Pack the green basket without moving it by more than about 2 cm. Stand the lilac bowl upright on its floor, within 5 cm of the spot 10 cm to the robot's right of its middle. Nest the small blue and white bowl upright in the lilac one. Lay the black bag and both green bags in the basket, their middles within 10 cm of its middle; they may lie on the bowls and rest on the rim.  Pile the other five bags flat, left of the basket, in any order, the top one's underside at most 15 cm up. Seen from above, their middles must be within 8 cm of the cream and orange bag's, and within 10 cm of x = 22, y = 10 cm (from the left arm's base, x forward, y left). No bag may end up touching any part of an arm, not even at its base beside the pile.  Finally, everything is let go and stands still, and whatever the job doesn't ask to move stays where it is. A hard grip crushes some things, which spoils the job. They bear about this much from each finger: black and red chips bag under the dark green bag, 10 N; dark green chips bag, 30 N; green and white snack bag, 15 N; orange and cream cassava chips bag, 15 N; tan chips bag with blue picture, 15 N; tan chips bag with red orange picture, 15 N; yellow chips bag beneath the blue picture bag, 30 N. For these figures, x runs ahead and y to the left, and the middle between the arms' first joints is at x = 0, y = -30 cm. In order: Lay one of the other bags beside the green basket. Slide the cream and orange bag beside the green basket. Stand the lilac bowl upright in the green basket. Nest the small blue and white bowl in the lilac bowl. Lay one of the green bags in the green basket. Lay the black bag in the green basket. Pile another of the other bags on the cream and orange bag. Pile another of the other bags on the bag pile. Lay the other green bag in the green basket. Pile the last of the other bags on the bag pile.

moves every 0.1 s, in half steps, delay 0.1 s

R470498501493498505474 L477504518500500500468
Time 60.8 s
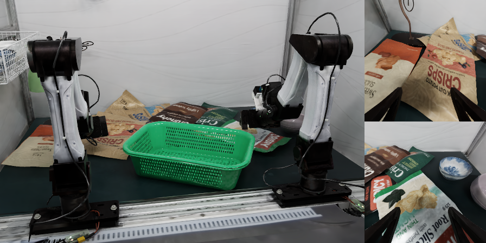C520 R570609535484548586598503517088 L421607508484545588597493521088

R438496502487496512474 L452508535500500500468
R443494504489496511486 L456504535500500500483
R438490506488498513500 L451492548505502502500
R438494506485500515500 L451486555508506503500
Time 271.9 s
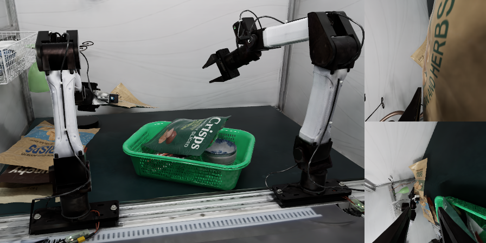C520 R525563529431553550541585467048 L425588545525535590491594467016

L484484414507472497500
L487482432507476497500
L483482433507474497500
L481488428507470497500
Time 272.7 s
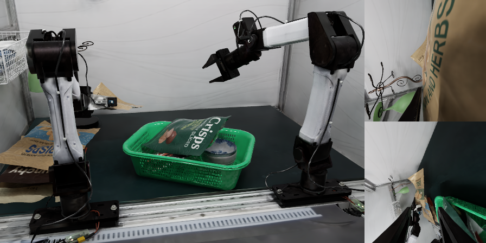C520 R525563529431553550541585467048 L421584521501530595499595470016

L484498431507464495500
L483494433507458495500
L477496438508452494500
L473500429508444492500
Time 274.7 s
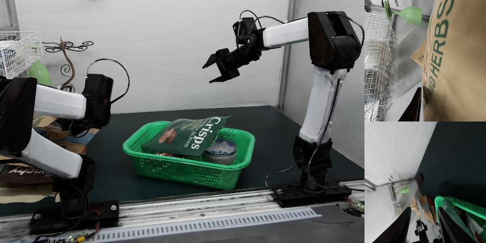C520 R525563529431553550541585467048 L411578467417520552522598497016

L485526437501472508500
L487528443502480510500
L493522451504486509500
L494508464506490510500
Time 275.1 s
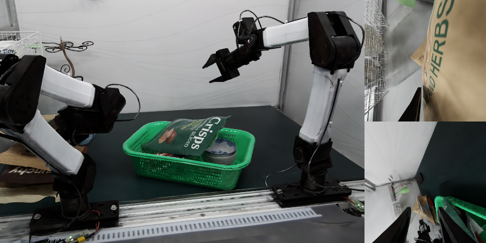C520 R525563529431553550541585467048 L410583460411522541523597497016

L494504470506494510500
L495500476508496510500
L496500480506498510500
L498502484503500512500
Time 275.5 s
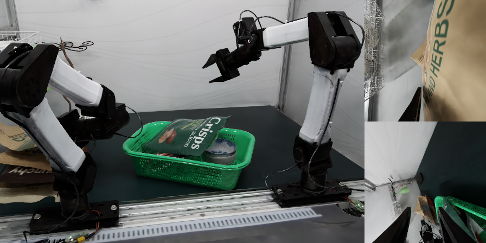C520 R525563529431553550541585467048 L410587457410523537524597500016

L498504484501502513500
L498504484499502513500
L496502484495502515500
L494500485493502516500
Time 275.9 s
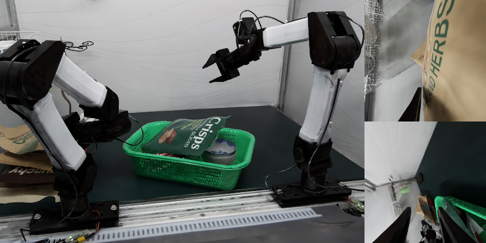C520 R525563529431553550541585467048 L410588456410522537525597503016

L495494487495504515500
L495492487493504514500
L495494487491504515500
L493494488491504515500
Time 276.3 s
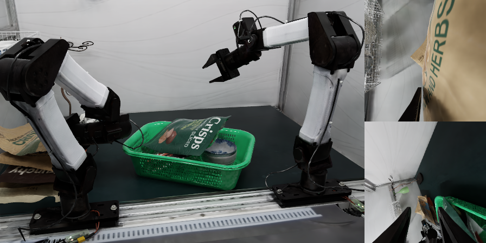C520 R525563529431553550541585467048 L410589456410522536526597505016

L494494490491504515500
L494494490491504515500
L494494490491504515500
L495494489491504515500
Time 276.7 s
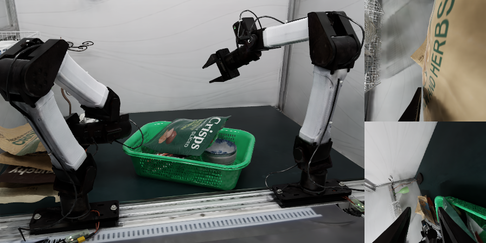C520 R525563529431553550541585467048 L410589456410522536526597505016

L495494489491506515500
L494494490491504515500
L494494492491504515500
L494496492490504517500
L494496492489504515500
